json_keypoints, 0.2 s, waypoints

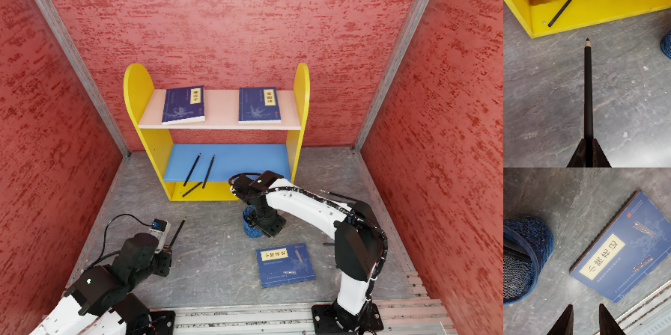R 230 -86 134, 1 -11 -99, -69 -72 7, 23. L 176 227 147, 67 -18 -72, -27 -96 0, 7. Camera -125 -22 855, 66 -2 -75, -3 -100 0
{"right": {"points": [229.0, -72.8, 253.5, 245.2, -70.7, 132.7, 215.4, -101.6, 135.8]}, "left": {"points": [95.9, 248.9, 233.3, 172.7, 213.7, 147.0, 180.0, 239.8, 147.0]}}

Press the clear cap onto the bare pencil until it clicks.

{"right": {"points": [221.5, -44.0, 256.1, 237.3, -37.6, 135.5, 210.5, -70.7, 137.7]}, "left": {"points": [96.3, 248.8, 232.8, 173.7, 217.7, 146.0, 179.0, 237.0, 146.1]}}
